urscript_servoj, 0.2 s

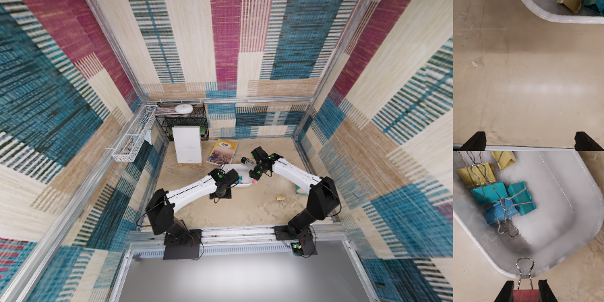R joints 30 92 73 -51 -6 -22, 306 -108 133, 22 27 -94, 80 -60 2, 19. L joints -54 89 70 -67 -8 -54, 186 91 125, 13 4 -99, 0 -100 -4, 71. Camera -111 51 901, 63 -1 -78, -4 -100 -2
servoj([0.5266, 1.6081, 1.2692, -0.8823, -0.1092, -0.3871]) # right
rq_move(200) # right
servoj([-0.9427, 1.5473, 1.2158, -1.1716, -0.1412, -0.9392]) # left
rq_move(50) # left

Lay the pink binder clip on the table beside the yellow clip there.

servoj([0.5843, 1.3286, 1.0437, -0.8382, 0.0934, 0.1344]) # right
rq_move(236) # right
servoj([-0.8351, 1.6993, 1.3931, -1.1787, -0.1363, -0.7575]) # left
rq_move(47) # left
